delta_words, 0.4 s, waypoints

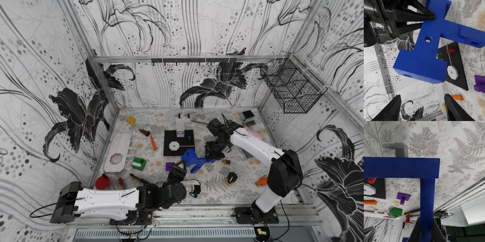R 131 752 368, -38 91 -15, 37 1 -93, 12. L -5 690 297, 36 32 88, -24 94 -24, 57. Camera 895, 0 77 64, 100 1 0

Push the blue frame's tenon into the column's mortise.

R right 2 down 1 tipright 1 close 12 L left 15 away 25 tipnear 10 ccw 4 tipright 12 open 1
